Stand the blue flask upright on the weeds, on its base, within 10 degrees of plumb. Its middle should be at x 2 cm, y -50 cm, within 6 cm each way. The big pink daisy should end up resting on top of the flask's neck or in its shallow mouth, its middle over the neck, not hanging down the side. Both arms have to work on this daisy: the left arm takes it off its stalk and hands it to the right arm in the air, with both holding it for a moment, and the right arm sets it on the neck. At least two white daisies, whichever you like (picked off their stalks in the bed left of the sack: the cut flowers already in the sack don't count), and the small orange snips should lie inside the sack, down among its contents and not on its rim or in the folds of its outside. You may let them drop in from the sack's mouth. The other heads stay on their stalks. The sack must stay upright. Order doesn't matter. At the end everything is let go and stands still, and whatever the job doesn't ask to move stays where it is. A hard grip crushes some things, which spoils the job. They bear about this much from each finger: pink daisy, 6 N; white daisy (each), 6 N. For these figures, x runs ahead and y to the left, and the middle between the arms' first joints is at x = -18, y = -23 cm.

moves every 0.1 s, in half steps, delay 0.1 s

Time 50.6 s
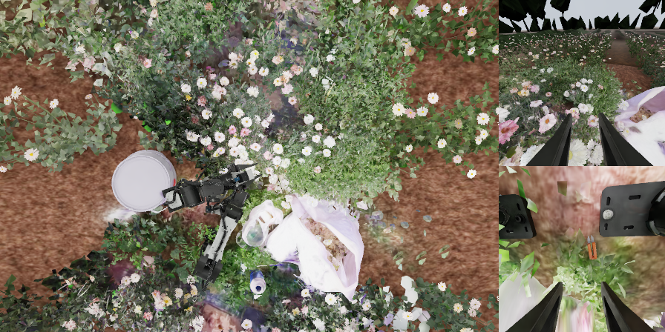C592 R490990189495600492504508600052 L517869239592519535536500407036

R498508534517496497500
R501506531516498499500
R503502527514498498500
R504500521511500498500
R504498513507500497500
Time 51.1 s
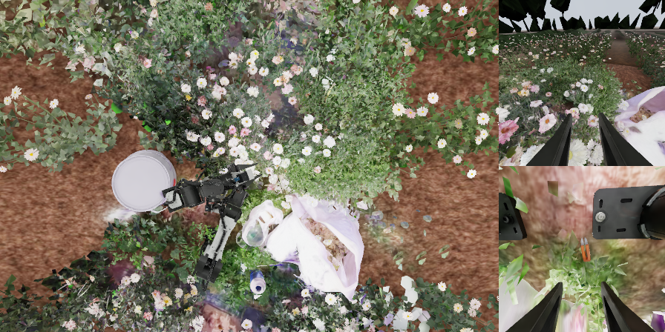C592 R490992193495600498502503600052 L517869239592519535536500407036

R501498506
hold
hold
hold
hold
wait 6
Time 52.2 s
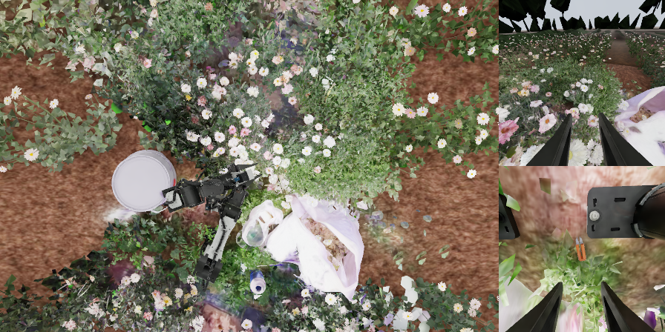C592 R490992194496600499501501600052 L517869239592519535536500407036

hold
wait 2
R497512504502502498500
R496524510504504499500
R487550514507504497500
R484568524511506496500
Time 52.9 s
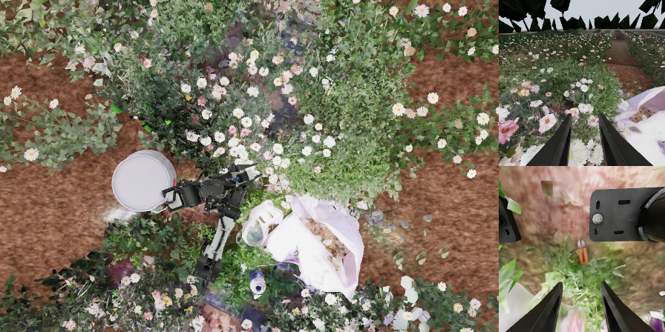C592 R489994193495600499501502600052 L517869239592519535536500407036

R488572524511504498500
R498566526509502497500
R502556521504502499500
R499550506498500500500
R499534504
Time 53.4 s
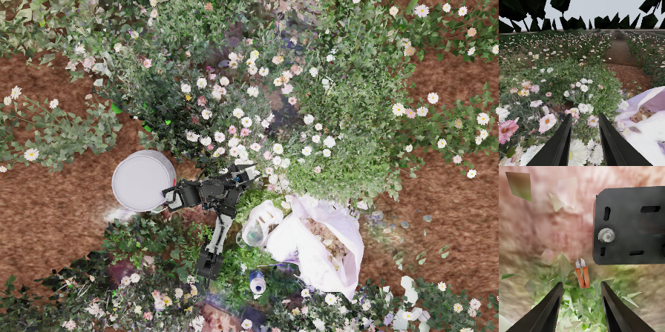C592 R485999193496600500502500600052 L517869239592519535536500407036

R503522507
R505514509500502500495
R505514507500502500495
R503514505498500500490
R503514505498500500490
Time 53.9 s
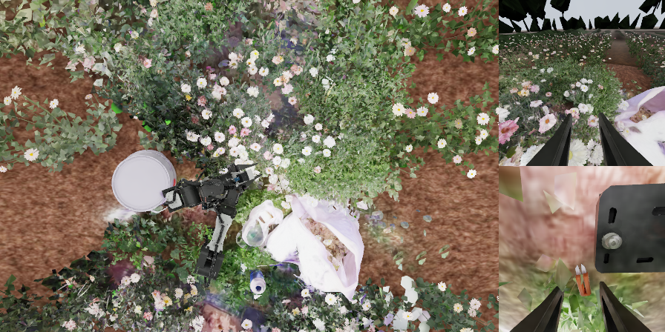C592 R485999193496600500502500600046 L517869239592519535536500407036

R504512503498500502490
R504506503500500500490
R502502502500500500490
R502500502500500500490
R502500500500500500490
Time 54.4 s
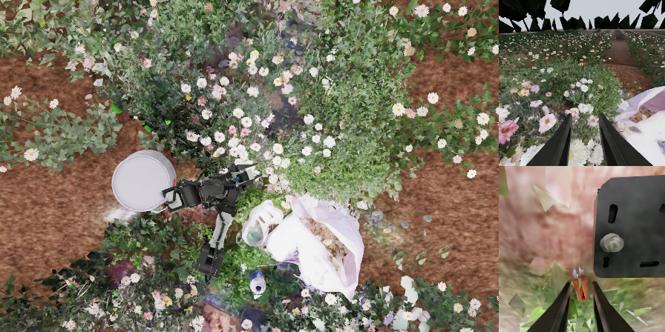C592 R485999193496600499502501600027 L517869239592519535536500407036

R502500500500500500490
R500498500500500500490
R500498500500500500491
R500498500500500500492
R500498500500500500495
